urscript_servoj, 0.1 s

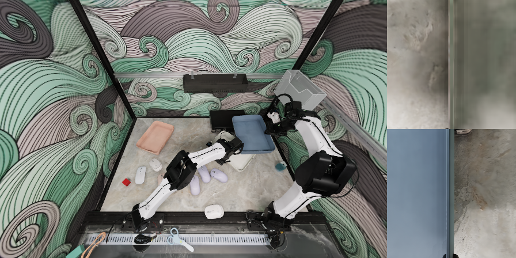R joints -13 104 99 -65 -13 -10, 411 -371 212, 40 15 -91, -1 -99 -17, 3. L joints -56 141 122 -57 -15 -102, 335 -117 50, 35 -7 -93, 68 -67 31, 3. Camera -60 56 796, 65 0 -76, 0 -100 0
servoj([-0.2330, 1.8227, 1.7302, -1.1291, -0.2344, -0.1764]) # right
rq_move(247) # right
servoj([-0.9760, 2.4641, 2.1371, -0.9881, -0.2539, -1.7773]) # left
rq_move(248) # left

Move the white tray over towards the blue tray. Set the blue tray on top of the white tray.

servoj([-0.2300, 1.8111, 1.7332, -1.1425, -0.2675, -0.1618]) # right
rq_move(255) # right
servoj([-0.9813, 2.4890, 2.1122, -1.0449, -0.2824, -1.7769]) # left
rq_move(188) # left
